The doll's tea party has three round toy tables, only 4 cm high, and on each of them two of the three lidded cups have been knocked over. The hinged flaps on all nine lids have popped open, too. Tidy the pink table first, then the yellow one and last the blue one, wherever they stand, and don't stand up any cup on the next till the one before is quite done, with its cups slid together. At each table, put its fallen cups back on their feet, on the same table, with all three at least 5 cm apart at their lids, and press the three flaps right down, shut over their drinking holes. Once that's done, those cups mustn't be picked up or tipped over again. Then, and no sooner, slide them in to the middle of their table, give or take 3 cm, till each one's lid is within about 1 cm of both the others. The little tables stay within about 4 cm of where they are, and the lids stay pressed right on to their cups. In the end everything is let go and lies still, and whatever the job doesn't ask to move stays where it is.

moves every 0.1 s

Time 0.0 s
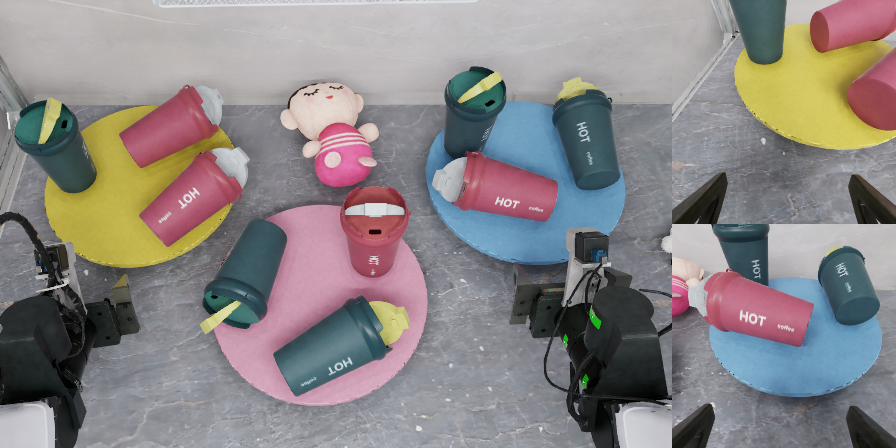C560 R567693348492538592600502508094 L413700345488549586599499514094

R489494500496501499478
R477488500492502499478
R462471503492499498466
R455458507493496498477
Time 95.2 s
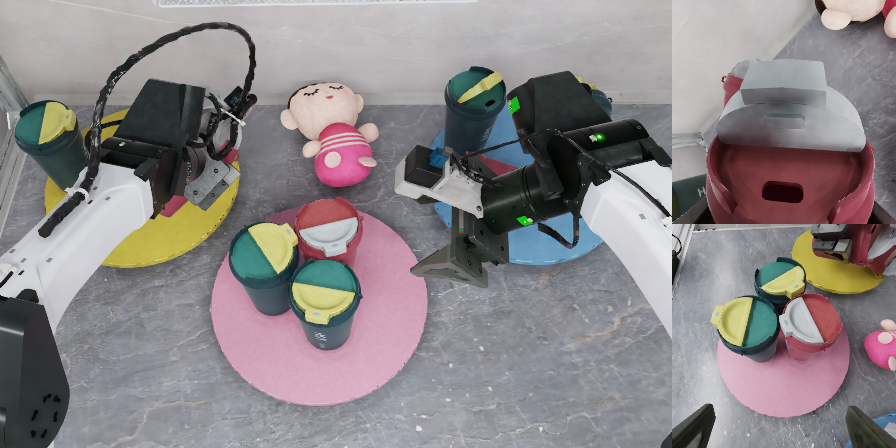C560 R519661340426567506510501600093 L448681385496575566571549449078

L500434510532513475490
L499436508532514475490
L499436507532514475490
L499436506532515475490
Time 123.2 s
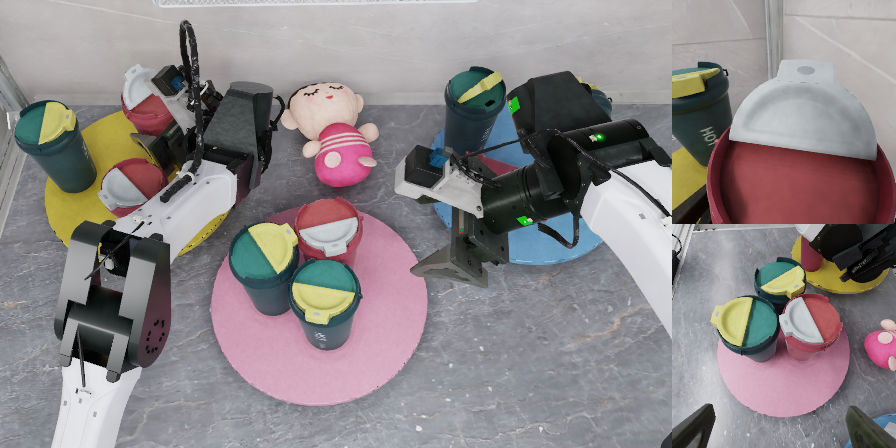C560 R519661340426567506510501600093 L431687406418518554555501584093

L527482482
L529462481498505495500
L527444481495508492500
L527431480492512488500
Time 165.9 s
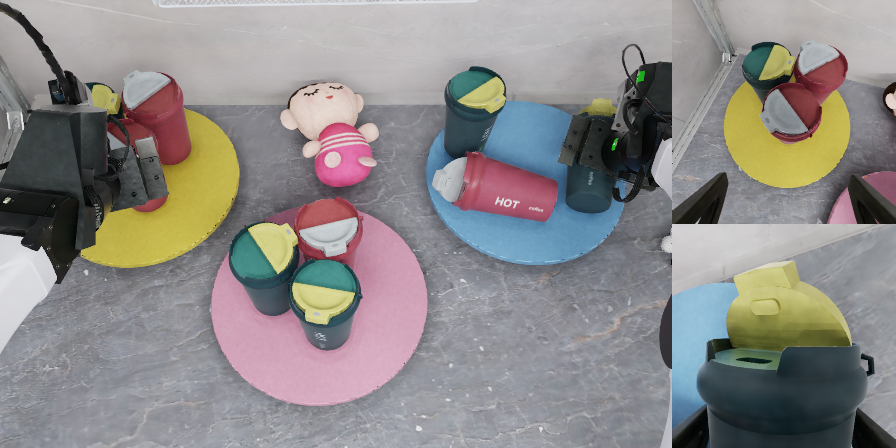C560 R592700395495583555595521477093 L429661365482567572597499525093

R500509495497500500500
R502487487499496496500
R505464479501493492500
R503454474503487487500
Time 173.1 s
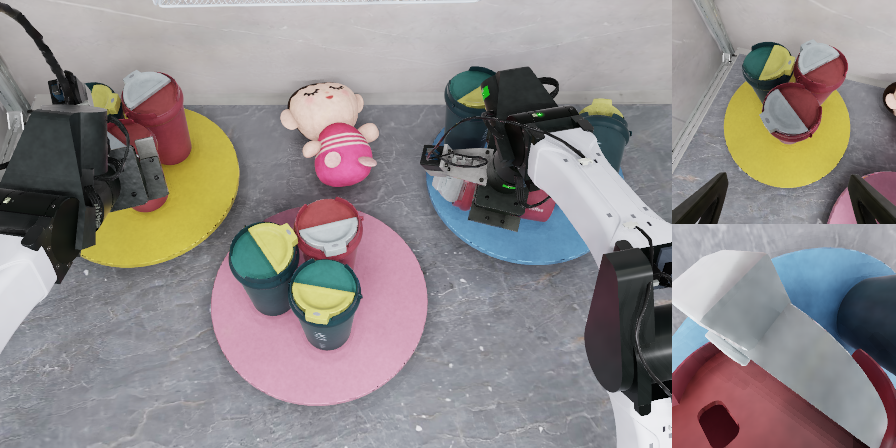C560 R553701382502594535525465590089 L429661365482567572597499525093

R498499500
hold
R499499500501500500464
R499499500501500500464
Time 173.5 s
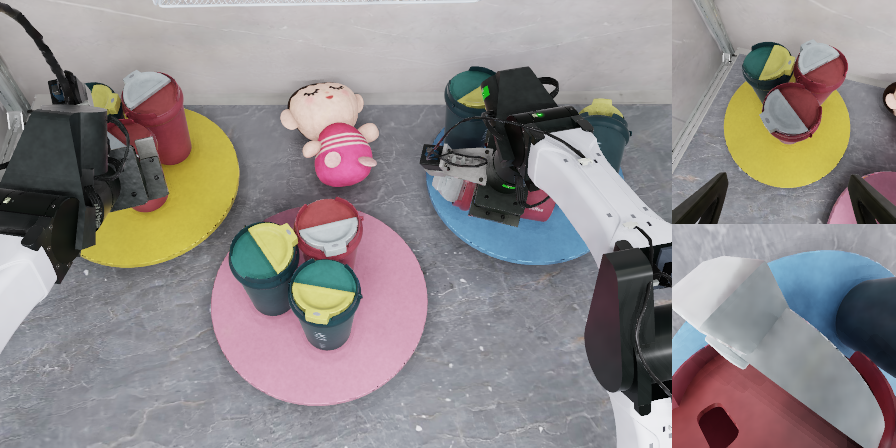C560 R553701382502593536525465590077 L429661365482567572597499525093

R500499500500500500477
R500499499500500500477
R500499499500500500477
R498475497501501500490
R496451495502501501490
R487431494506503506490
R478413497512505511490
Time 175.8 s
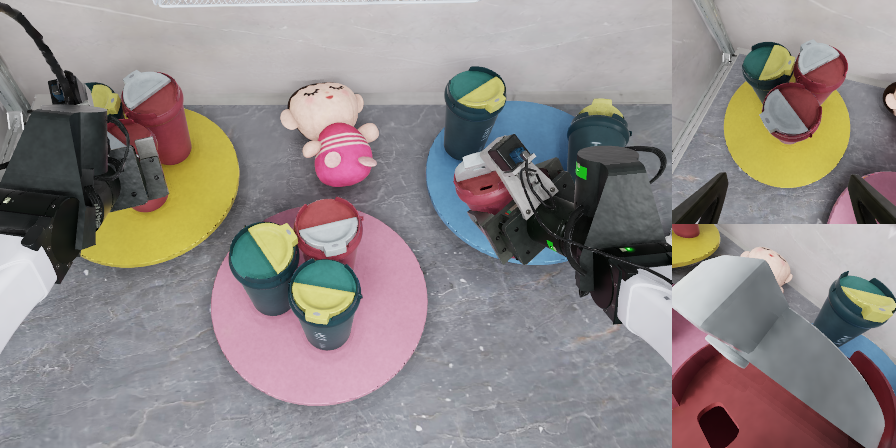C560 R548676364455553572577482561077 L429661365482567572597499525093

R520441502530503531490
R523445504531501530490
R525448506533500529490
R524456511531499524490
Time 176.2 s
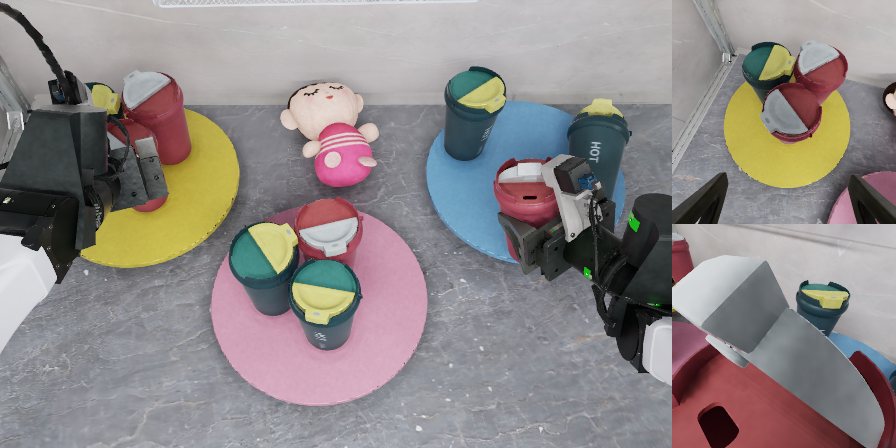C560 R557676362450529581584495554077 L429661365482567572597499525093

R522470514527499519490
R520480513523498515490
R514476510521498511490
R511474510519499507490
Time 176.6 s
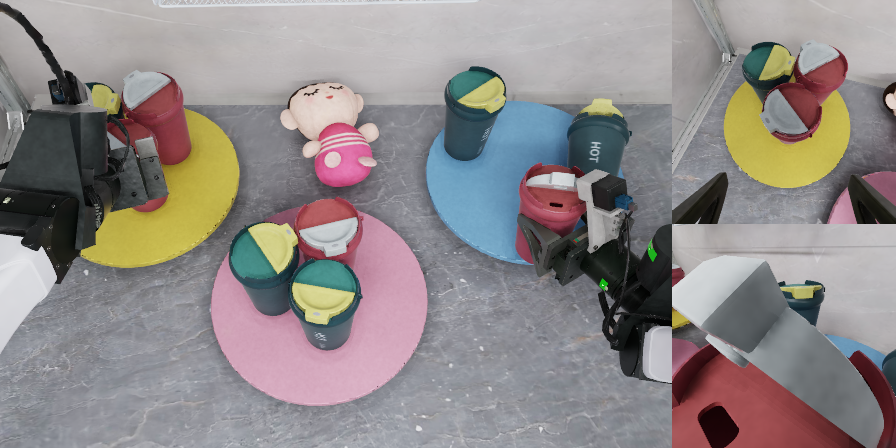C560 R565683364448516584586504552077 L429661365482567572597499525093

R508473509518499504490
R507477510516499502490
R508482510513500501490
R508482510511501501490
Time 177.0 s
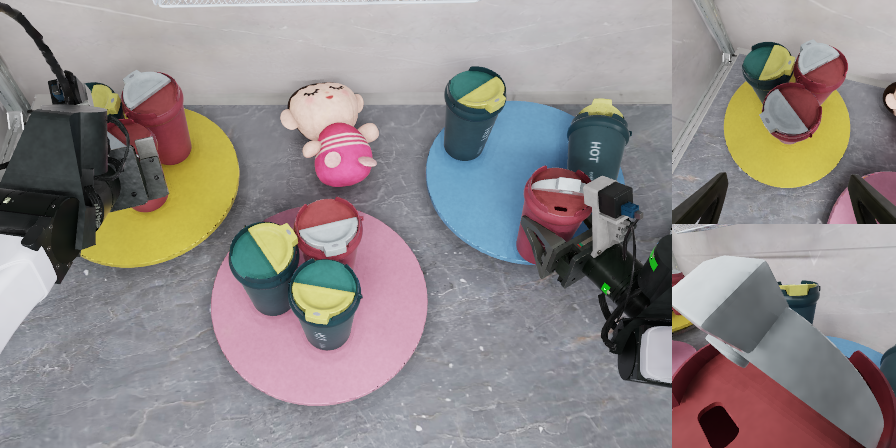C560 R566686365448512584585505552077 L429661365482567572597499525093

R507478510512501500490
R507477510512501500490
R507479511511501500490
R507479511510501500490
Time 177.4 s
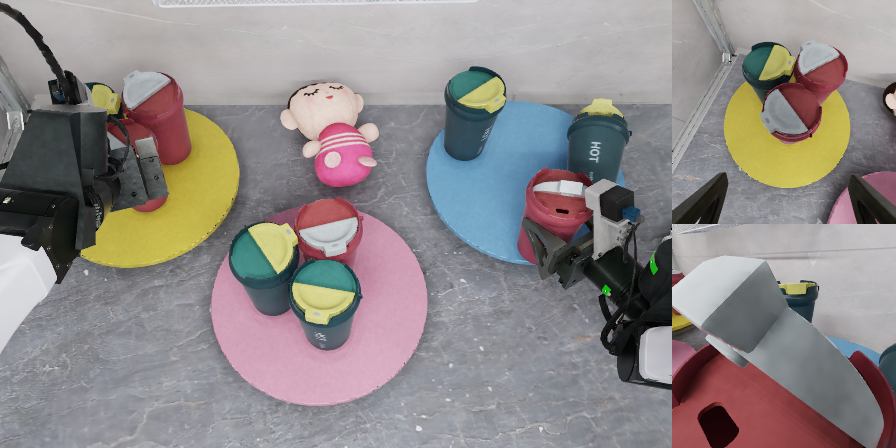C560 R567686365447510584585504553077 L429661365482567572597499525093

R507482511509501500490
R507485510507502500490
R506485510507502500490
R506484510506502500490
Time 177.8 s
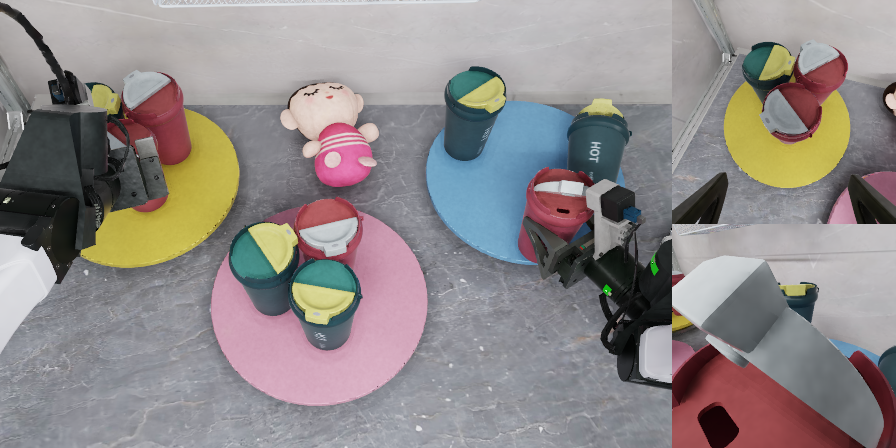C560 R567686366447509584585503553077 L429661365482567572597499525093

R506485510506502500490
R506485510506502500490
R506484510506502500490
R506485509506502500490
R505485508506502500490
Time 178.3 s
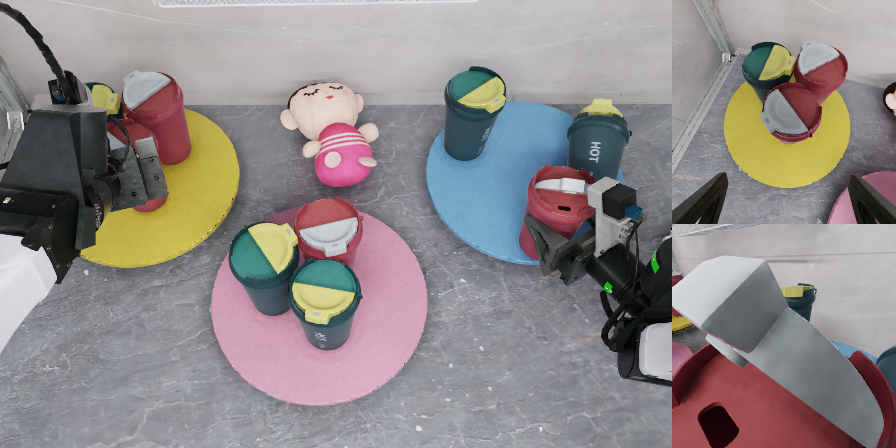C560 R568686367447508585585503553077 L429661365482567572597499525093

R504486506505502500490
R502488504505501500490
R501490502504501500490
R501493501503501500490
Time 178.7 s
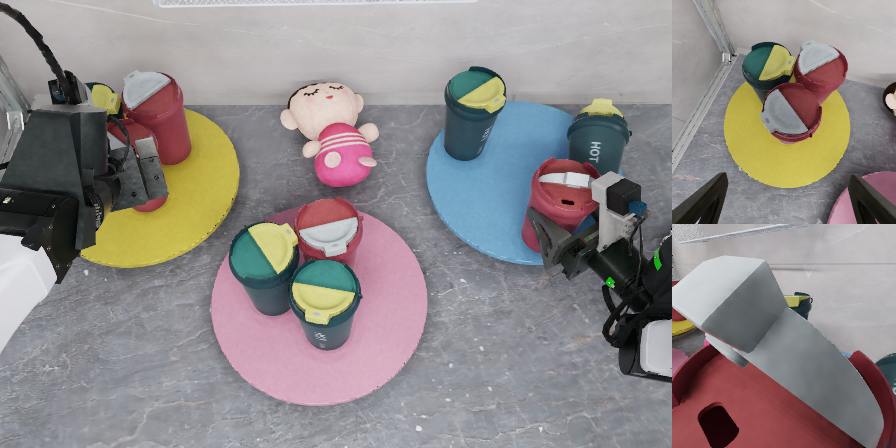C560 R568684368448505585585501552077 L429661365482567572597499525093

R501496500
R500497500
hold
hold
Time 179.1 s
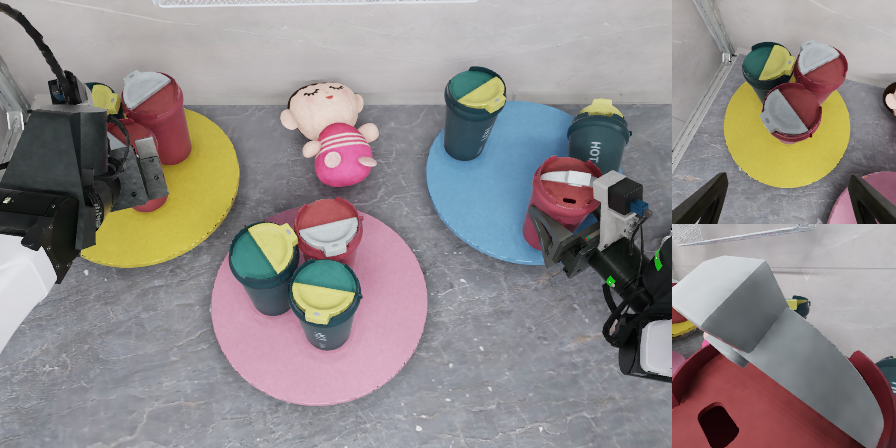C560 R569683368448504586586501552077 L429661365482567572597499525093

hold
R499511499
R499522499498499500490
R499521499499499500490
R499516499
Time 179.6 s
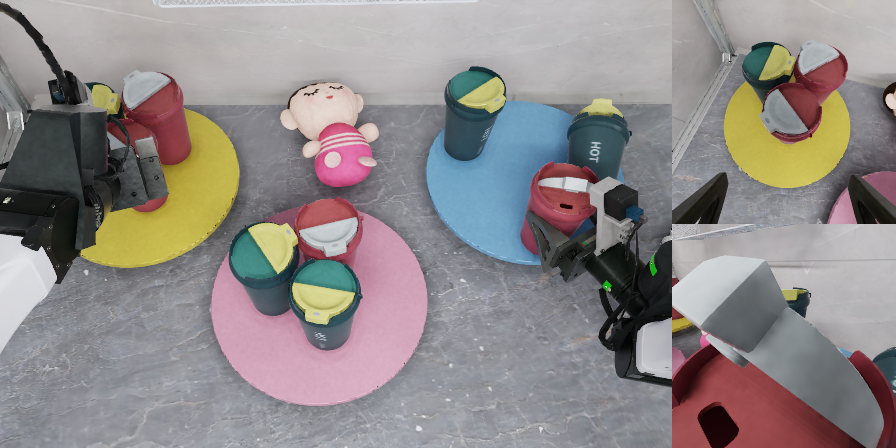C560 R569686368448504586586501552077 L429661365482567572597499525093

R499505499
R499505499
R499505499
R499505499
R499505499
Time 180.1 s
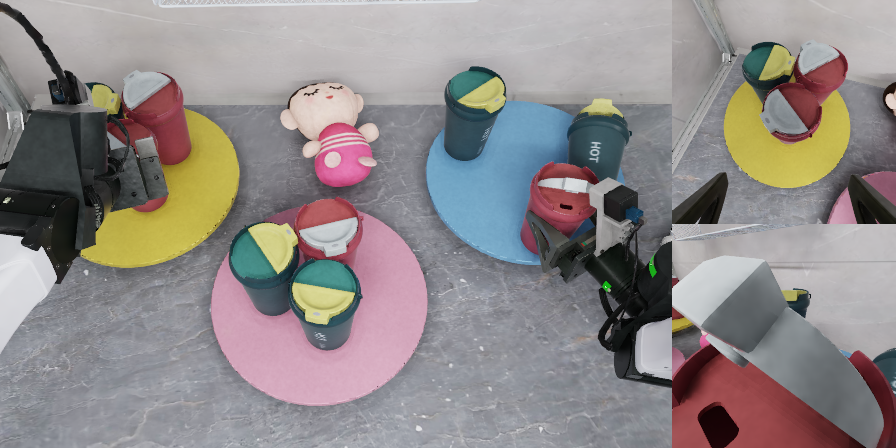C560 R569687368448504586586500552077 L429661365482567572597499525093

R499504499
R500504499499500500517
R500504499499500500517
R500504499499500500515
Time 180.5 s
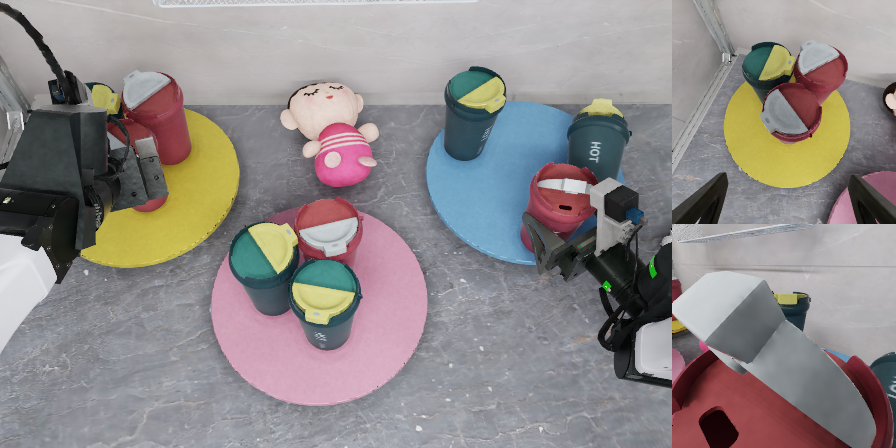C560 R569686368448502586586499552093 L429661365482567572597499525093

R500507499
R500508499497500500500
R500507499497500500500
R506510486492501499500
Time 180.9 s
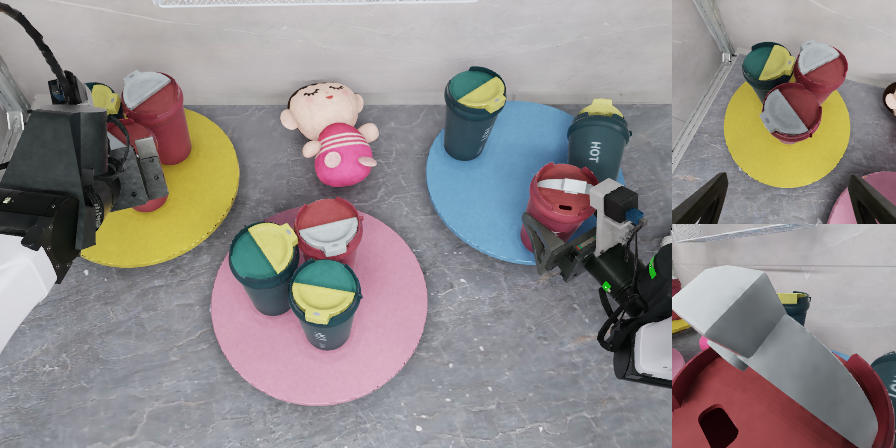C560 R569686368449503586586499552093 L429661365482567572597499525093

R512514473487502497500
R517516461483502496500
R512506468488500496500
R509497473489501495500
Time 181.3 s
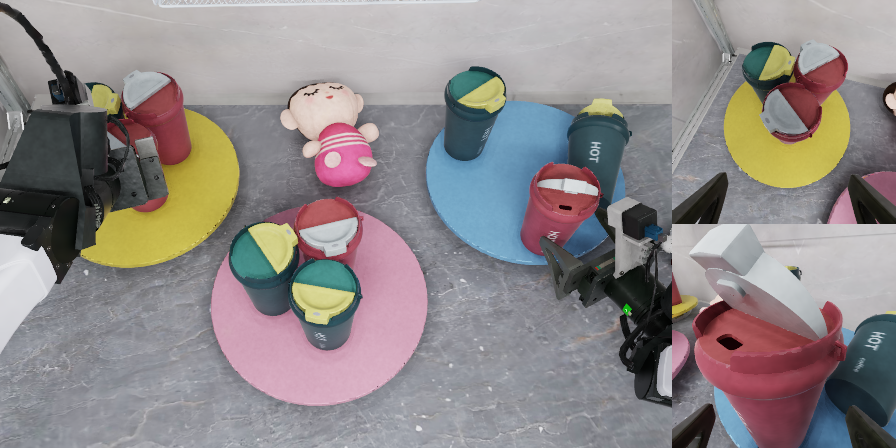C560 R575689360453515587588504547093 L429661365482567572597499525093

R508496473486503494500
R509487473485505493500
R511479477486507492500
R511484478483508493500
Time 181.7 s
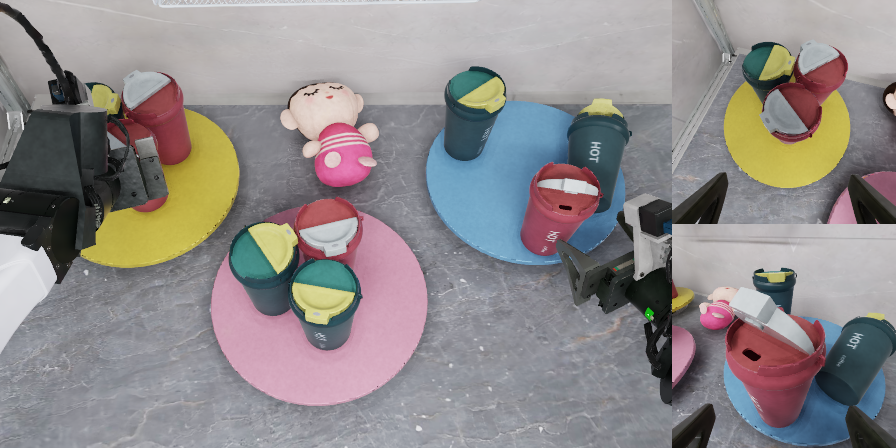C560 R577681354458525587590502543093 L429661365482567572597499525093

R510490478479508493500
R509490479477509493500
R507488478476510493500
R507486479475511493500
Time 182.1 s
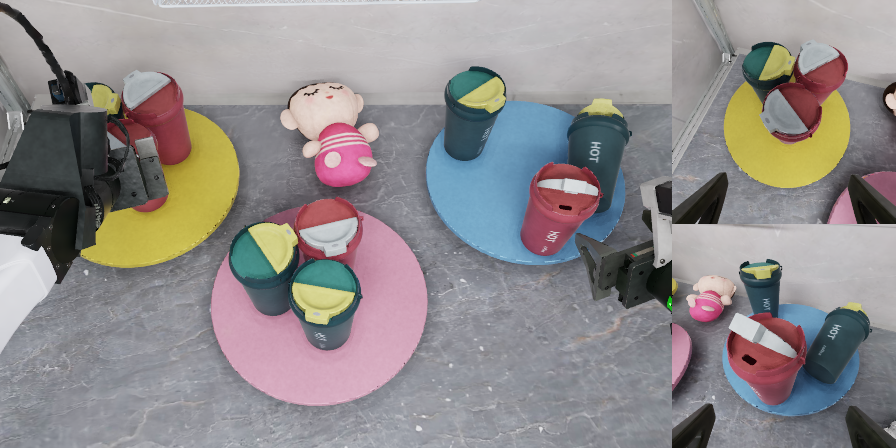C560 R581672350468541586594502534093 L429661365482567572597499525093

R507484479473513493500
R505480482472513493500
R504477484471514492500
R503478495471516494489
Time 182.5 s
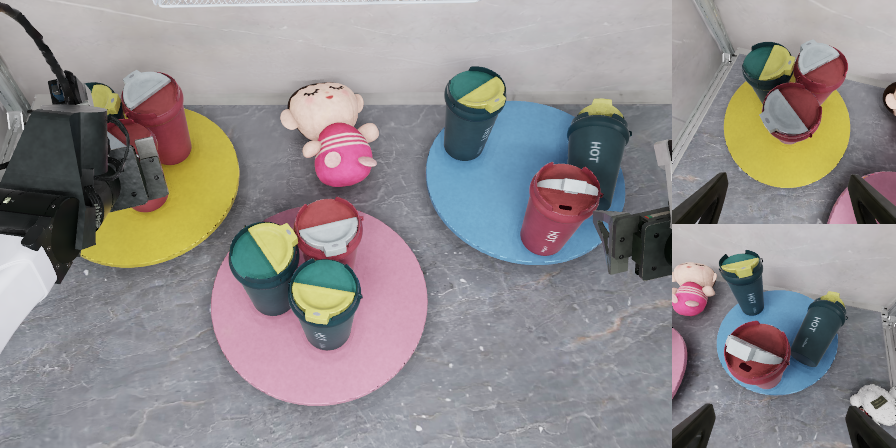C560 R583659350482558579597501522091 L429661365482567572597499525093

R502484505470519496489
R496499514472518497460
R490508516476515497466
R486509516481512497482
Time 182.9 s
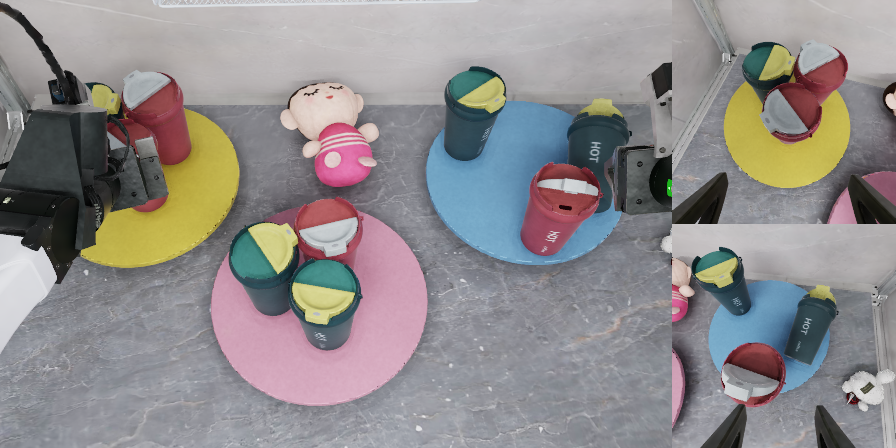C560 R580655360493574567600501510049 L429661365482567572597499525093

R490506510487510497500
R490505509492507498467
R490507506494504499467
R488506508496502499482
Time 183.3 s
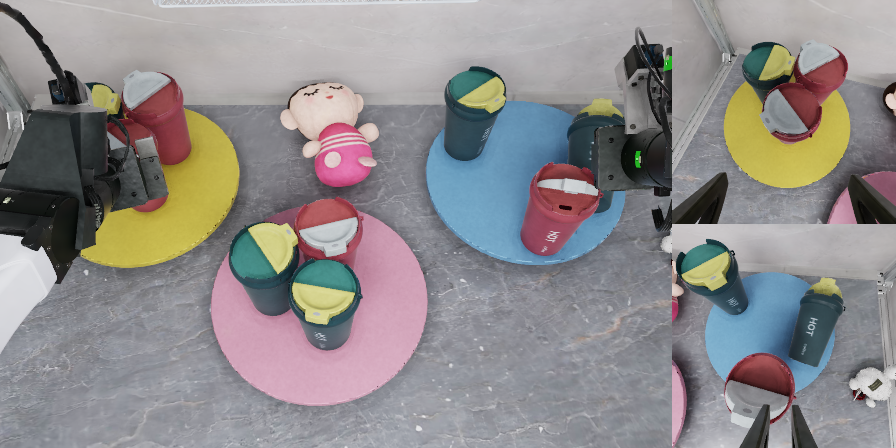C560 R577658366497580560600500505017 L429661365482567572597499525093

R487505509
R488503507
R490501506
R492499505
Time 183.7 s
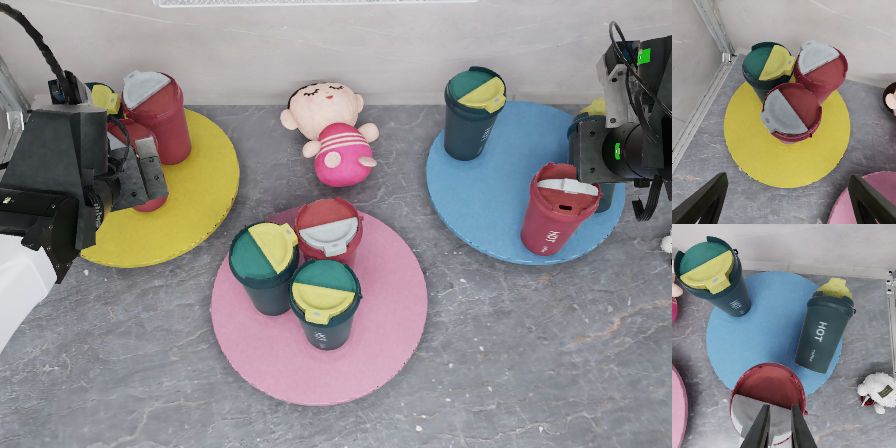C560 R574660369497581559600500505017 L429661365482567572597499525093

R492499505
R492498505
R493498504500500500500
R494498503500500500484
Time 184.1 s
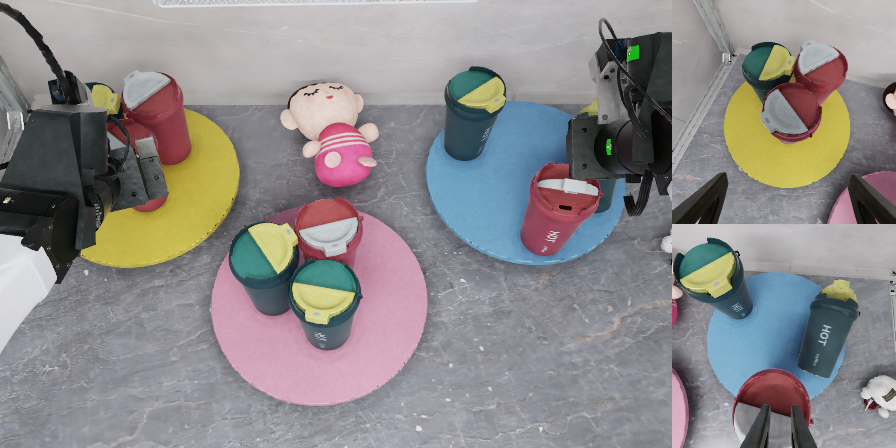C560 R573661371497581558600500504011 L429661365482567572597499525093

R496499502500500500484
R496499500
R496498500
R496497500
R496497500
R496497500
R496497500
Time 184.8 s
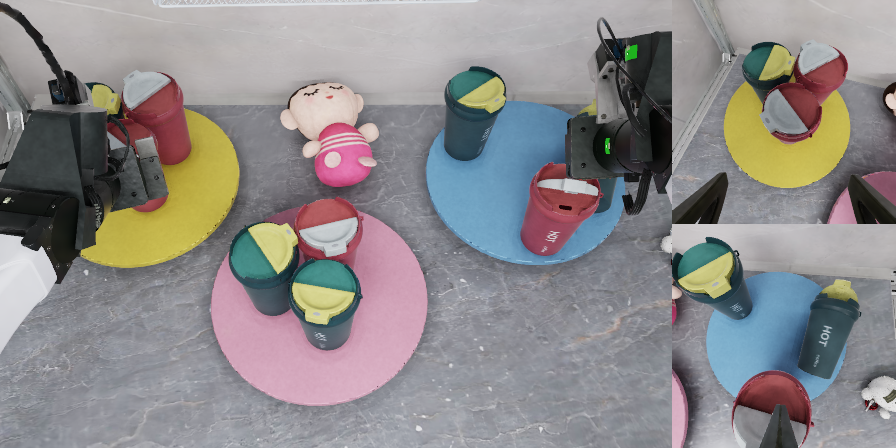C560 R572662371497581558600500504000 L429661365482567572597499525093

R496497500
R497497500
R499498499
hold
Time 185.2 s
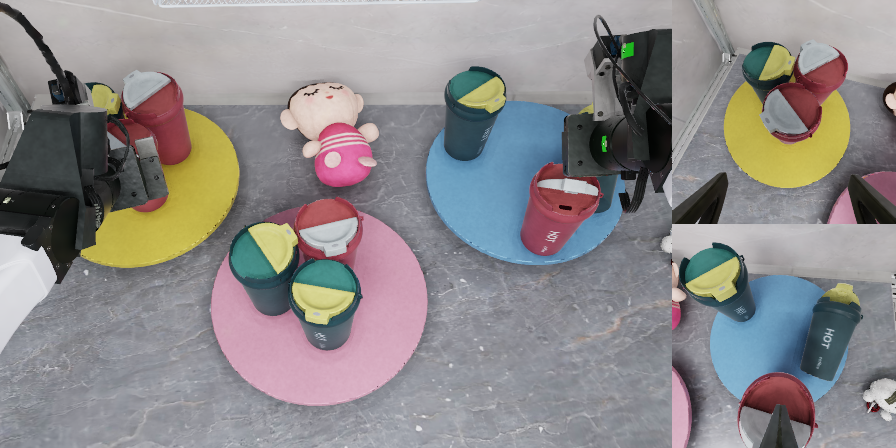C560 R571661371497581559600501505000 L429661365482567572597499525093

R501501498
hold
hold
R499501494502500500500
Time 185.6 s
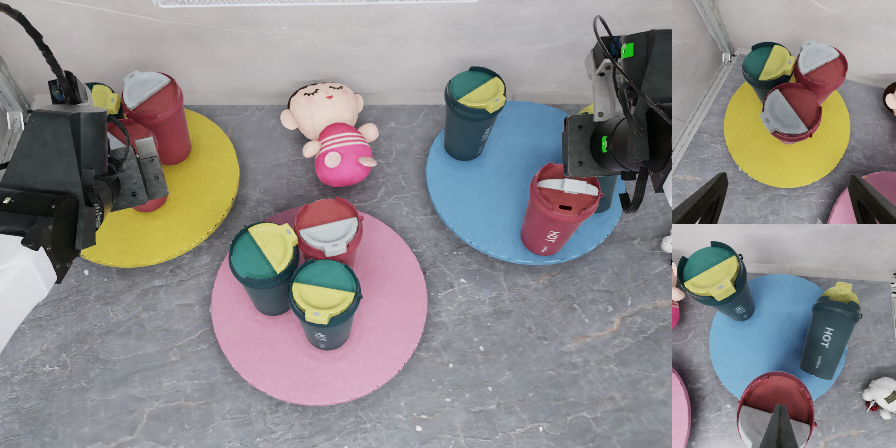C560 R572661371497581559600500504000 L429661365482567572597499525093

R498501490505500500500
R497506484505500500500
R496503482506500500500
R496499486508500501500
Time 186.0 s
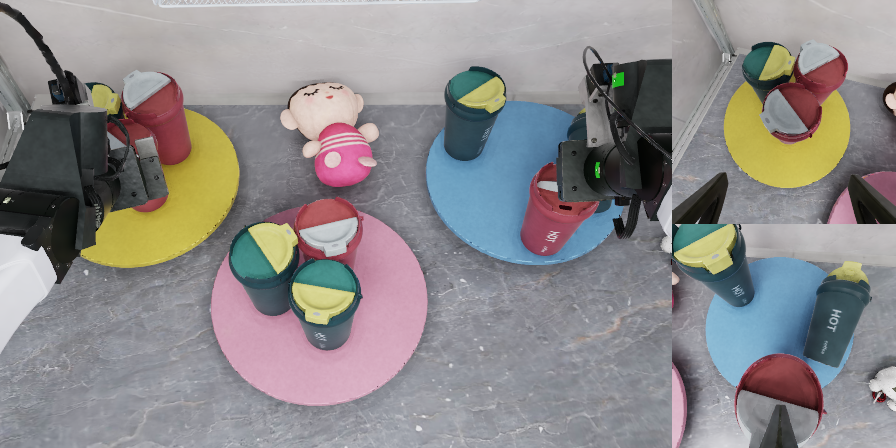C560 R571666365497582557600500504000 L429661365482567572597499525093

R497501487507500501500
R498507490506500501500
R498511491505500500500
R498512493504500500500
